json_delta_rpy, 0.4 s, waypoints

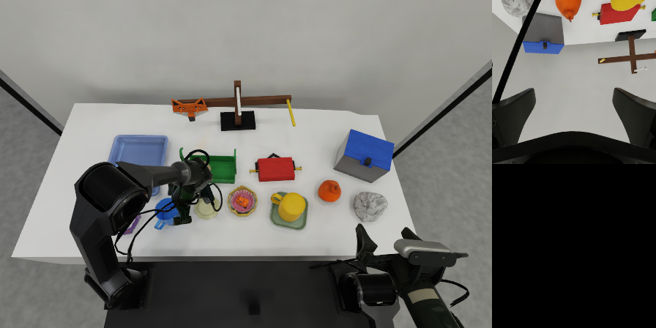R 109 -310 322, 89 0 -45, 4 100 7, 99. L 223 228 90, -16 48 -86, 95 30 -1, 99. Camera -4 5 859, 46 -1 -89, 2 -100 2

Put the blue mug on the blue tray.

{"right": {"position": {"x": 0.1, "y": -0.2, "z": 0.1}}, "left": {"position": {"x": -6.5, "y": 22.3, "z": -44.5}, "rotation": {"roll": -0.2, "pitch": -0.4, "yaw": -0.5}, "grip": 0.96}}
